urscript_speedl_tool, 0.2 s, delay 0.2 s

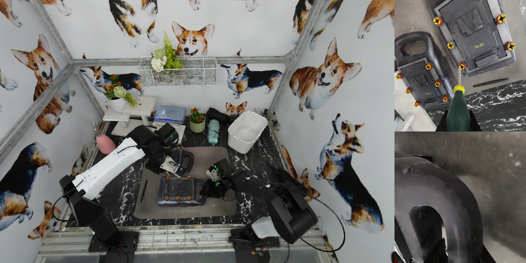R 26 841 312, -66 75 -4, 75 66 2, 32. L -150 661 361, 4 99 13, -47 14 -87, 19. Camera 880, -1 76 65, 100 1 0

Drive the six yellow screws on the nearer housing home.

speedl(in_tool([0.000, 0.000, 0.000, 0.00, 0.00, 0.00]), a=5) # right
rq_move(255) # right
speedl(in_tool([0.000, 0.000, 0.000, -0.01, -0.02, -1.98]), a=5) # left
rq_move(255) # left
